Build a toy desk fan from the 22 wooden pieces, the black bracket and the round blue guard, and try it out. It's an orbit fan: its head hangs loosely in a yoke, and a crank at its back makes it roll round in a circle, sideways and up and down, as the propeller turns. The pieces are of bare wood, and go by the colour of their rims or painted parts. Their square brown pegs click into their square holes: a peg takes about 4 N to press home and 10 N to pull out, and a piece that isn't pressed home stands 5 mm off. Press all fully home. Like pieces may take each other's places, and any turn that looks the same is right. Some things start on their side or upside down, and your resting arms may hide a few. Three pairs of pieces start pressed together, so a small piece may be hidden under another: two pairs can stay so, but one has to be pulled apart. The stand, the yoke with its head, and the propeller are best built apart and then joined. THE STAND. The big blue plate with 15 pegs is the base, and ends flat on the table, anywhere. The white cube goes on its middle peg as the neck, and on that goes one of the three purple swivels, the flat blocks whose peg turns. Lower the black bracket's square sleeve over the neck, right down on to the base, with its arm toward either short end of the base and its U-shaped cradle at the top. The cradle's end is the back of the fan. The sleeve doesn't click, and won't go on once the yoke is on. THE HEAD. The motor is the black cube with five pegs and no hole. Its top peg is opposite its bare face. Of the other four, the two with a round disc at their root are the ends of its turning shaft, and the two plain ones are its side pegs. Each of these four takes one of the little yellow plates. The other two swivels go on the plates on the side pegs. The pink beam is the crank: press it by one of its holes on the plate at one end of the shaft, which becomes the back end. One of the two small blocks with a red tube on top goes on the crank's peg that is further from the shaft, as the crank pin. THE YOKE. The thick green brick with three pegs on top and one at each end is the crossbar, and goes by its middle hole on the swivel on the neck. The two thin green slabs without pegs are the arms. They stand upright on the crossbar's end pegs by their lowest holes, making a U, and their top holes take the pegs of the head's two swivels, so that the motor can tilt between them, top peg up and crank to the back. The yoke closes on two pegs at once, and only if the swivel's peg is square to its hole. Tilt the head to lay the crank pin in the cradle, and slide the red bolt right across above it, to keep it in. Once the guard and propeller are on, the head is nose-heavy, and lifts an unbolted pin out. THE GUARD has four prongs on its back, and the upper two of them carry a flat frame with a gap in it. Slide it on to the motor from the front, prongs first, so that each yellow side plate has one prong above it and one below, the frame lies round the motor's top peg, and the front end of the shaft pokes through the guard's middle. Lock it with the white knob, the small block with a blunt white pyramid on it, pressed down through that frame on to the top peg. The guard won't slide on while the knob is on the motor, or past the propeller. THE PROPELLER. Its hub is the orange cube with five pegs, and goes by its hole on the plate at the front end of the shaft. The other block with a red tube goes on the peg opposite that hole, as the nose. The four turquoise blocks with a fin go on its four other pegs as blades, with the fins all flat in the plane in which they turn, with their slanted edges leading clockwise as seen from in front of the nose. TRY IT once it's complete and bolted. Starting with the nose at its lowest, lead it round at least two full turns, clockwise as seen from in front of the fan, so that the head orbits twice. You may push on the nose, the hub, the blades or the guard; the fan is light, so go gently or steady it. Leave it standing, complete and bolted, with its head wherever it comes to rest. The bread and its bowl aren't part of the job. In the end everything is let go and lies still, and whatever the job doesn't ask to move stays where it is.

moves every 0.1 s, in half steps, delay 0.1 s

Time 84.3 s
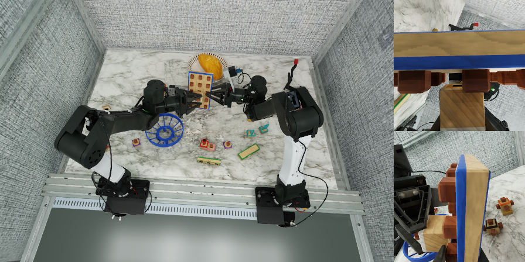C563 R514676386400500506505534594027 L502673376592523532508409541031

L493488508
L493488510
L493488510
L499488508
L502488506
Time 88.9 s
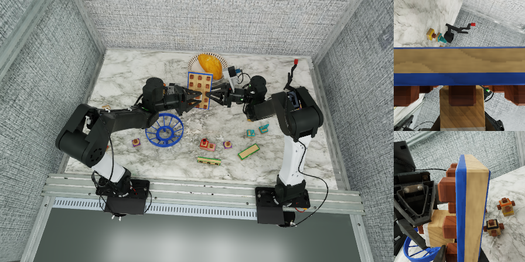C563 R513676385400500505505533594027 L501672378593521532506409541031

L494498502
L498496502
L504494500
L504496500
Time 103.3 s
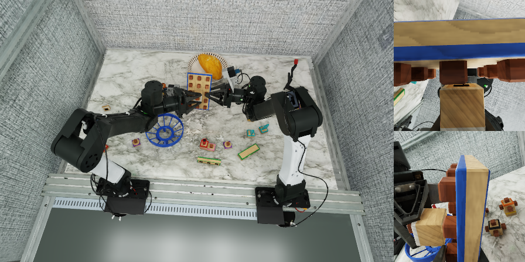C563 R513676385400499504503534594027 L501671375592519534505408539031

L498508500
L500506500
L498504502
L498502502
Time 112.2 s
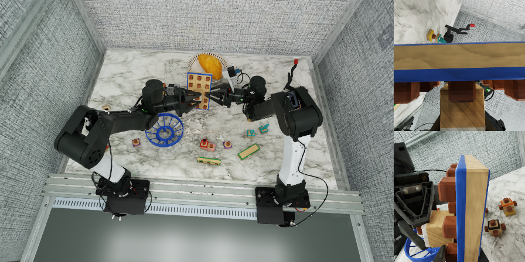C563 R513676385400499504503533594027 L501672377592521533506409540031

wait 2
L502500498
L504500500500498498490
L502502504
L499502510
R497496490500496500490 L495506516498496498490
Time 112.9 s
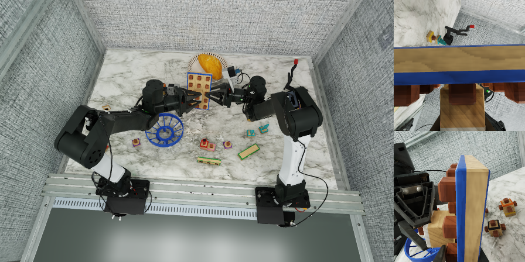C563 R513676385400499504504533594027 L501672378592520534506408539031

R493492478502490502490 L491512523496492500490
R490490469504484502490 L488516527494488502490
R487486459506480502490 L484518529492486503490
R485484453508476501490 L480520531492484505490
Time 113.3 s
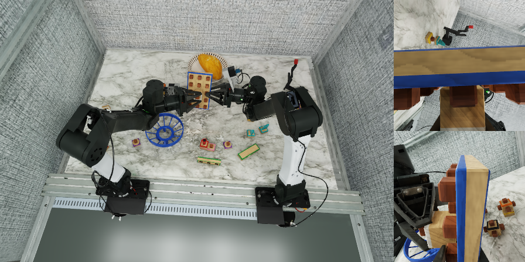C563 R513676386400499505504534594027 L501672378592520535505408539031

R485482449508474503490 L478522533490482505490
R485482449508474503490 L478522533490482505490
R484482445510472503490 L476524536490480505490
R482480439510468503490 L474528540490478507490
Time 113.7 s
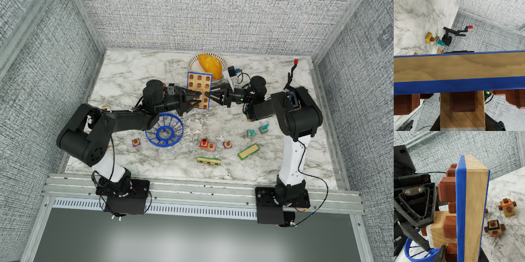C563 R513676385400499504504534594027 L501672378592519535505408538031

R480480433512466503490 L471530542488476507490
R480480431512464503490 L471532544489474509490
R480480431512464501490 L471534544487474509490
R480482431512464501490 L471534544487474509490
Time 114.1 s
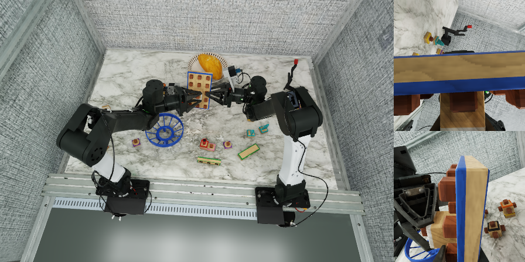C563 R513675385400498504504533594027 L501672378592519535505407538031

R480482431512464501490 L471534544487474509490
R480482431512464501490 L471534544487474509490
R480482431512464501490 L471534544487474509490
R480482431512464501490 L471534544487474509490
R480482431512464501490 L471534544487474509490
R480482431512464501490 L471534544487474509490
R485486449508474499490 L480526531488482507490
R490490465506480498490 L487520521490488505490
R494494476502486498490 L493516514492492503490
R495496482502490498490 L495512510492494503490
R497498490500494498490 L498508506492496501490
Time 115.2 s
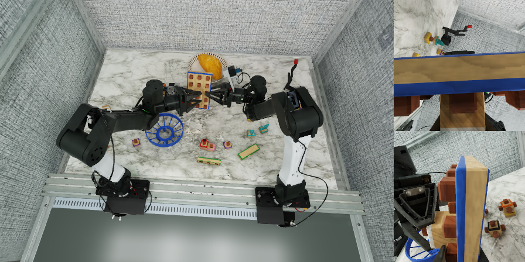C563 R513675385400499504504534594027 L501672378592519535505408538031

R500500496500496498490 L500506502494500500490
R502500500500498498490 L502502500
R502502502500500498490 L502500498496502498490
R503502508498504498490 L504498496496504498490
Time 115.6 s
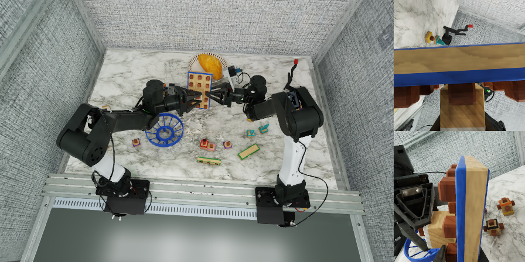C563 R513676386400500505505534594027 L501672378592519534505408538031

R505504512498506498490 L505496492496506498490
R505506514496508498490 L507494490498508496490
R505506512496506498490 L507494492498506496490
R503506510496504498490 L505494492498506498490
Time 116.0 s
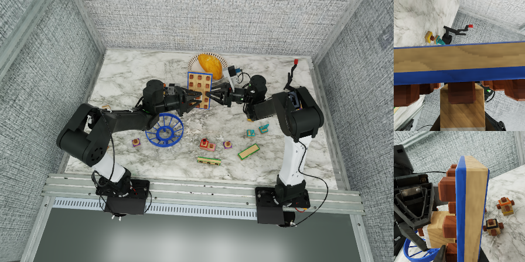C563 R513676386400500505505534594027 L501672378592519534505408538031

R503504510 L505494492498506498490
R503504510 L505494492498506498490
R503504510 L505494492498506496490
R503504510 L505494492498506496490
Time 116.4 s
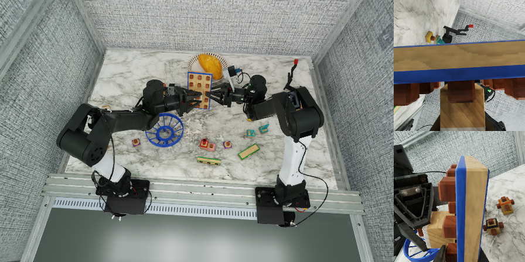C563 R513676386400501505505535594027 L501673378592519534505408539031

R503504510 L506492494498506498490
R501502508 L506494494
R500500506 L506494496
L502496498
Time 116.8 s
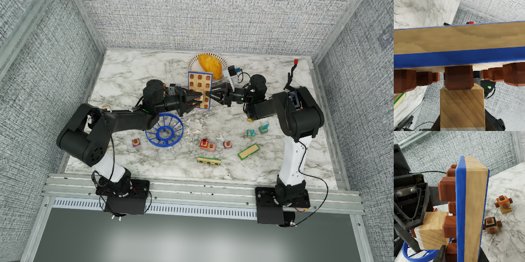C563 R514677387400501507507536593027 L502672377593519531505408539031

hold
hold
R496496494502498500490 L498500498
R493496488504494502490 L496498496500496500490
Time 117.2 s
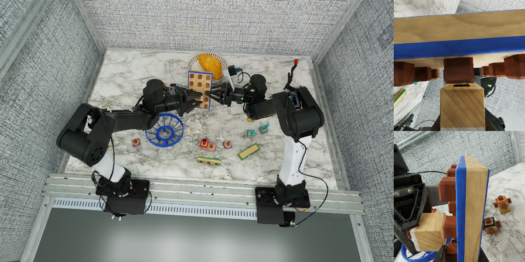C563 R514677387400501507507536593027 L502672377593519531505408540031

R491494485504492502490 L494496494500494500490
R491492481504490502490 L490496493500492502490
R491492481504490502490 L490498493500492502490
R491492481504490502490 L489504489498492502490
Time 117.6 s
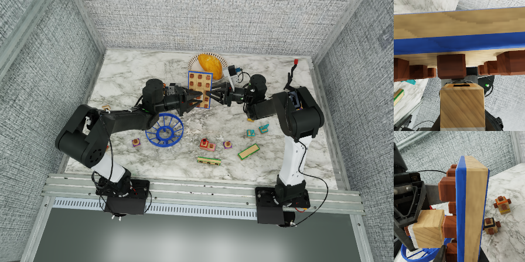C563 R514677387400501507507536593027 L502669377593518532504408538031

R491492483504492502490 L487514489496492504490
R493492484504492502490 L487518489494494504490
R493494486502492502490 L490516493496494504490
R495494486502494502490 L492514495496496502490
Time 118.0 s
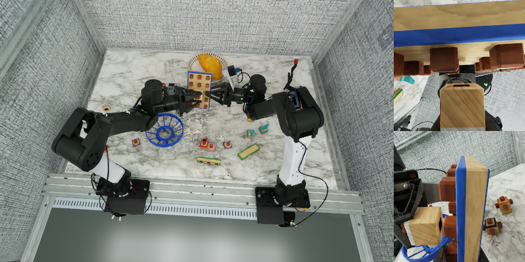C563 R513676386400501506506535593027 L501669376593518533504408539031

R495494486502494502490 L492514495496496502490
R495496488 L492514495
R495498490 L492514495
R498500494 L494512496
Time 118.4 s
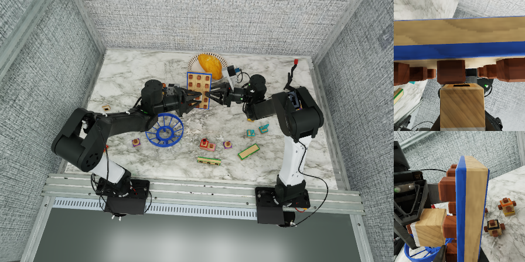C563 R513675385400500503503533594027 L501671376592519534504409540031

L496506498
hold
hold
hold
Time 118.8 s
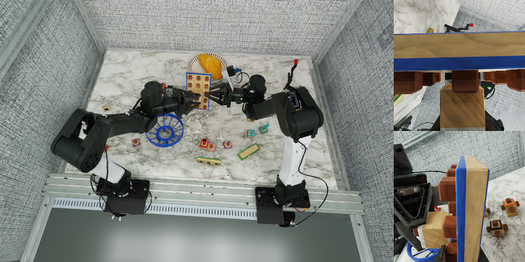C563 R512675385400500502502534594027 L500671375592520535504409541031

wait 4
L502496494
L503494490500500498490
L503492488
L502494494
hold
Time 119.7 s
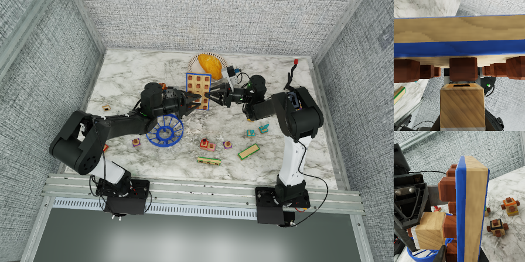C563 R512676384400500502502534594027 L501670373592519534504409541031

L498500506500498498490
L497502512500496498490
L497504512
L499504512
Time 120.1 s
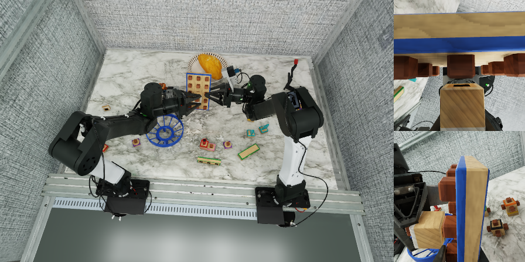C563 R512676384400500502502534594027 L501670374592519535503409541031

L501506510
L501506508
L501508508
L501506508
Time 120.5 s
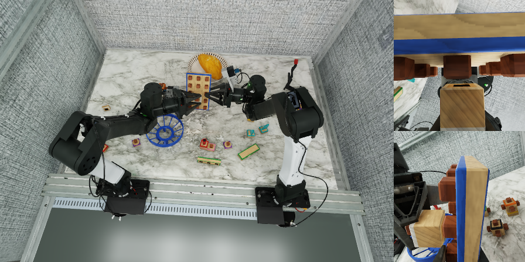C563 R512676384400500502502534594027 L501670374592518535503409541031

L501508508
L500506506
L498502506
L498498504
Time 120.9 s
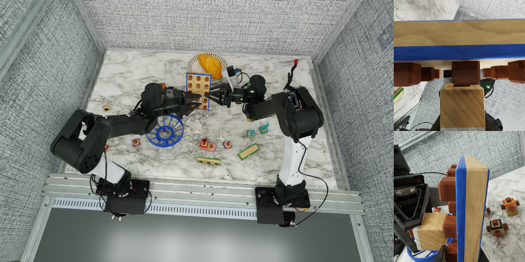C563 R512676385400500503503534594027 L501671374592519535503409541031

L498498502
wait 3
L498500502498500502490
hold
hold
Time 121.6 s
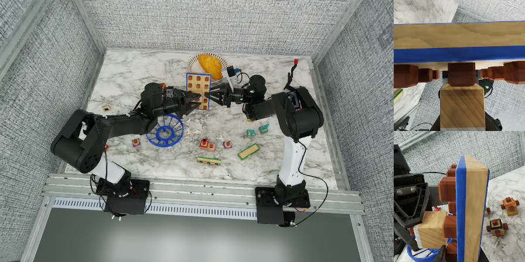C563 R512676385400500503503534594027 L501671375592518536502409541031

L502500502
L502500504
L502498504
L502496504
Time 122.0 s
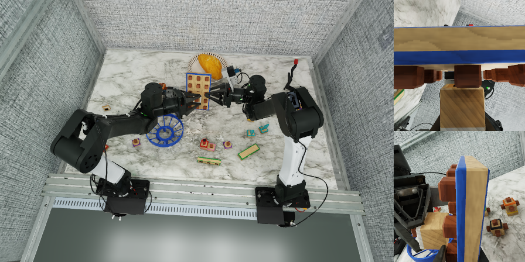C563 R512676385400500503503534594027 L500671375591519536503409542031

L502498504
L506498504502504502490
L508498499
L504502500
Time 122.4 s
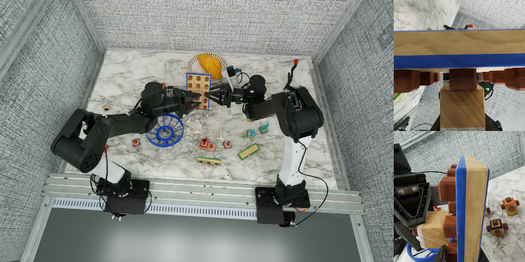C563 R512676385400500503503534594027 L501671376591519535503409541031

L498504498
L496504500
L496500500
L502500498
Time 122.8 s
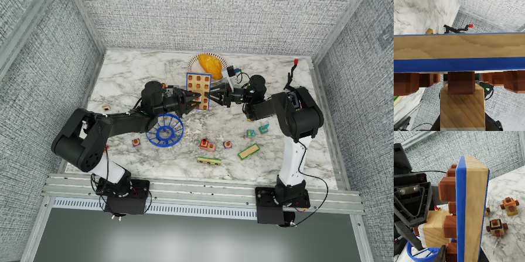C563 R512676385400500503503534594027 L500671376592520535504409541031

L508498497
L508498497
L508500497
L508500497
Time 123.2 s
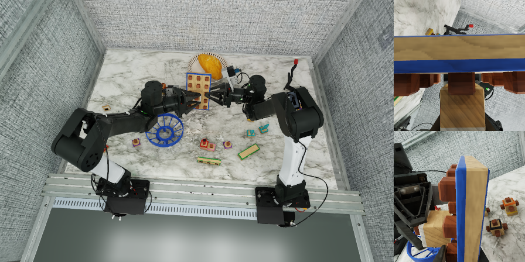C563 R512676385400500503503534594027 L500671376592520535504409542031

L508500497
L506500498
L506500498
L504500498
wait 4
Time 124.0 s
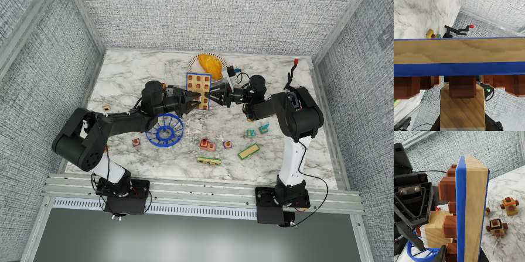C563 R512676385400500503503534594027 L501672376591520535504409542031

hold
L502498498
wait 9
L500500502498502498490
L496500506498500496490
L499502510
L497502512
R495496488502494500490 L493506516494498498490
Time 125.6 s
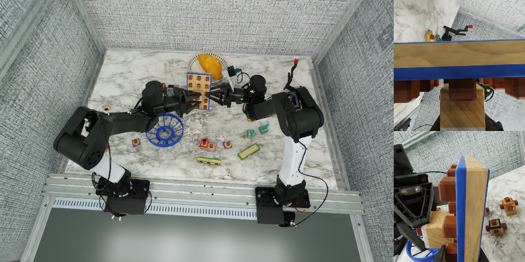C563 R513676385400500503503534594027 L501672377592519535503409540031

R490492477504488502490 L489510523492494501490
R488488469506482502490 L488514525492490503490
R485484461508478501490 L484518527490486503490
R483482455508476503490 L482520529490484505490
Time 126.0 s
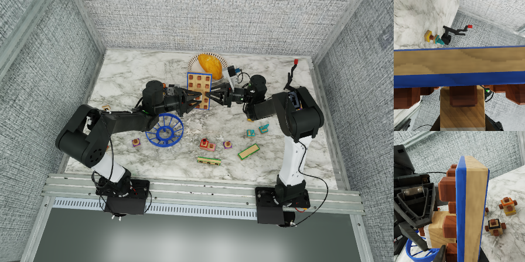C563 R513676385400500504504534594027 L501672378592519535503408540031

R481480449510472503490 L480522531490484505490
R481482449508472503490 L480522529488484505490
R480482445510470503490 L478526531488482507490
R480480439510468501490 L474530536486480507490
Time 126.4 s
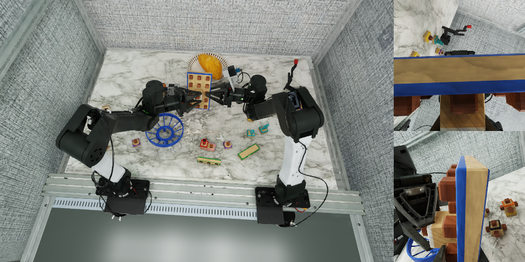C563 R513675385400499503503533594027 L501672378592518535503408540031

R478480435510466501490 L472532538486478507490
R478480433510464503490 L472534538487476509490
R478480433510464503490 L472534538487476509490
R478480433510464501490 L472534540487476509490
R478480435510464501490 L470534540487476509490
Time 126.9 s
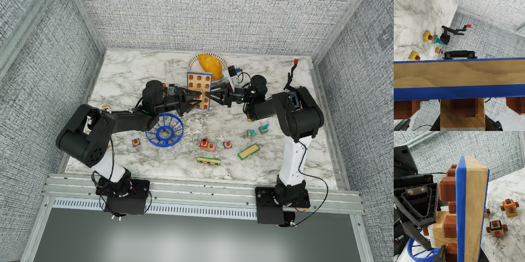C563 R513675385400499503502533594027 L501672378592518535503408539031

R478482435510464501490 L470534540487476509490
R478482435510464501490 L470534540487476509490
R478482435510464501490 L470534540487476509490
R478480435510464501490 L470534540487476509490
R478482435510464501490 L472534540487476509490
R485488453508476499490 L482526527488484507490
R490492467506484500490 L487520517488490505490
R492496476502490498490 L493514510490494503490
R495496482500492498490 L494512506492496503490
R495500490498496498490 L498508504492498501490
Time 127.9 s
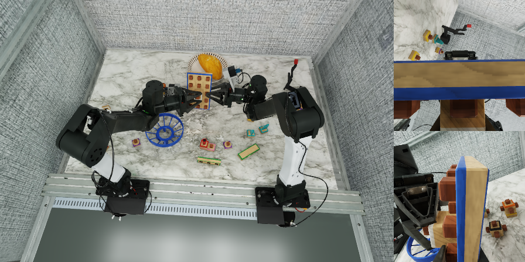C563 R513675384400500503503532595027 L501672378592518535503408540031

R498502496496500498490 L498506502492500501490
R500504502496502498490 L498504500494500500490
R501506508496506498490 L500500498494502500490
R503508512494508498490 L502500496496504498490
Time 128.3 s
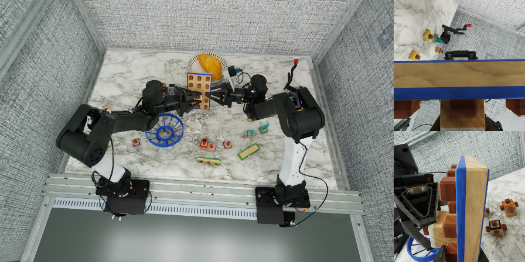C563 R513675384400500503503532595027 L501672378592518534503408540031

R505510516494510498490 L503496492496506498490
R505512520492512499490 L503496490496506498490
R505512518494512498490 L503496490496506498490
R505512518494512498490 L503496490496506498490
R505512518492512499490 L503496490496506498490
R505512518492512499490 L503496490496506498490
R505512518494512498490 L503496490496506498490
R505512520494510498490 L503494492496506498490
R505510518494510498490 L503494492498506498490
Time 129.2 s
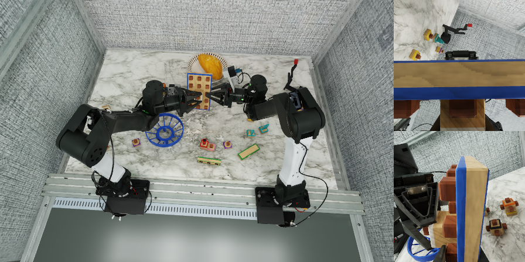C563 R513675384400501503503533594027 L501672378592518534503409541031

R503508518496510498490 L503492492
R501506516496508498490 L503492492
R503506514498508498490 L505492492502506498490
R503504514498508500490 L505490492502506498490
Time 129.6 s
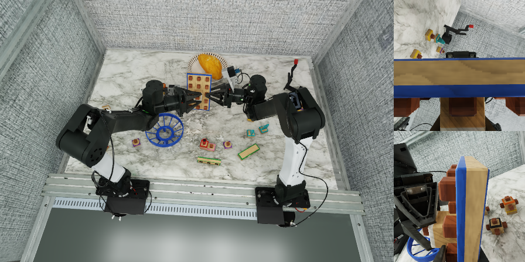C563 R513676384400501504504535594027 L501673378592519534503410543031

R505504514500508500490 L505490492502506498490
R505504514500506500490 L505492492504506498490
R503504514500506500490 L505492490504506498490
R505504514500506500490 L505492490504506498490
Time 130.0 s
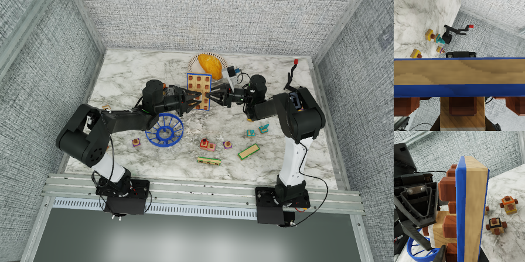C563 R513676384400501504504535594027 L501672378592519534503410543031

R498500500502500500490 L500496498502500500490
R491496489504494502490 L495500508502496500490
R491496491502494502490 L494500506502496500516
R494496492 L494500506502498500516
R496496494 L494500506502496500514
R495496482504488502490 L489502519502488502500
R494496474504484502490 L486506527502484504500
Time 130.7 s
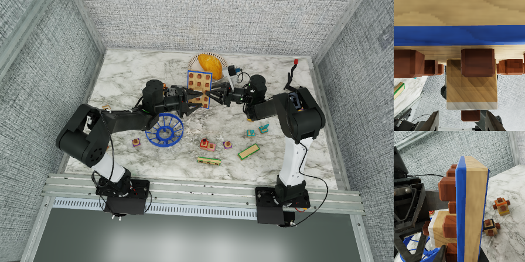C563 R513676387400501510510535593027 L503672375595518527505410543045

R492496472504482502490 L484506529502482504500
R488496467490492499490 L471504524502482504500
R484496463476504498490 L461502515502484504500
R475494455451530493490 L417498493498482506500
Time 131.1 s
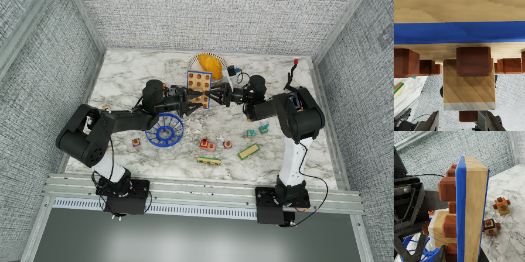C563 R512677385401503510510540591027 L502670376594517529503409541045

R473484460433554490490 L380504474491480509500
R472482464427574485490 L349522456465464522500
R476492475423588481490 L344538444440448534500
R485514483426604475490 L352574437414438542505
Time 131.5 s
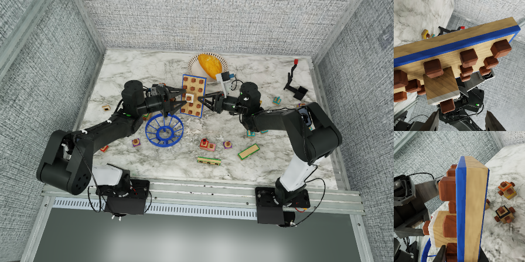C563 R504671374407514534535563570027 L481661370588519543499410543045

R495532484430616470490 L354614439393430549505
R499534486452628469490 L356646445379426550505
R505516488476636469490 L356656439375422550500
R513500485510636475490 L353664427373424550500
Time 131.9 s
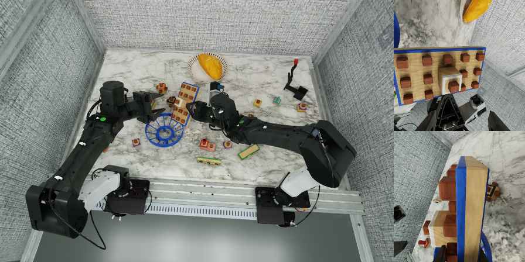C563 R494673364437540566569568524027 L462668364567553553493434575052

R519500485537636478490 L355660419375426548500
R529502486547610483490 L352662413377432546500
R531490486549586489490 L354664405377436544500
R538474498538556496490 L376644410404452534500
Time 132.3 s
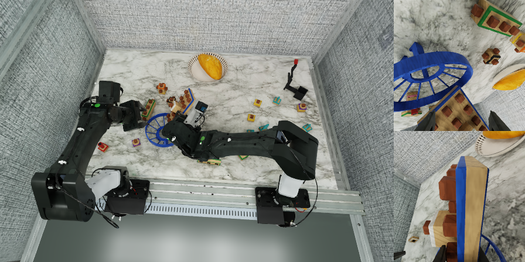C563 R488677357481532593581558497027 L442689357539587530471480594052

R535464510526538500490 L400616416432470526500
R527470512516524501490 L438570432461486519500
R517482509510514499490 L464550440471496514500
R510490505506510498490 L481532451477500510500
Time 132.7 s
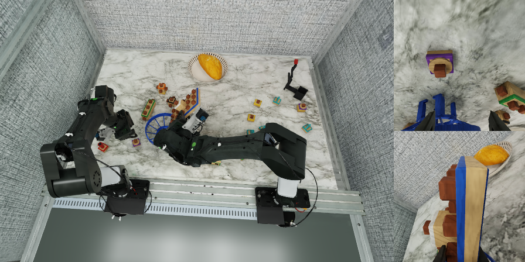C563 R490673357493523597579560492027 L433699353530594517460496592052

R508494505504506498490 L485528455479500509500
R504496506 L485528455476498508500
R502502504 L485528455476498508500
R502502504 L487524459478498505500
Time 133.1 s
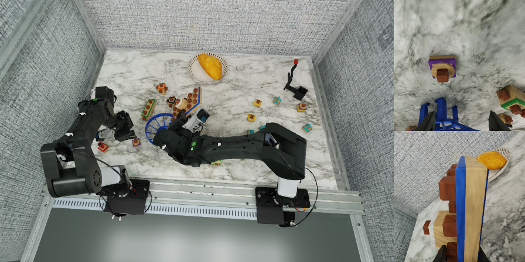C563 R491672357496520598579560491027 L432701351528595514460498592052

R500504502 L492516468484500505500
L497508480490500503500
L499502490
L502502496
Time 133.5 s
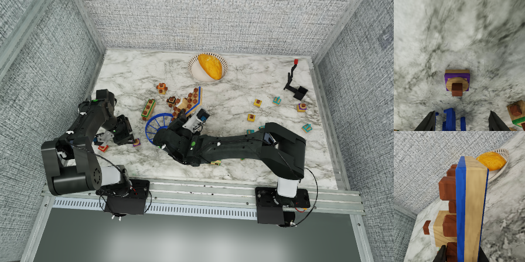C563 R491672358496520598579560491027 L430702347526596508460504592052

hold
hold
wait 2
L504510502
L506520502
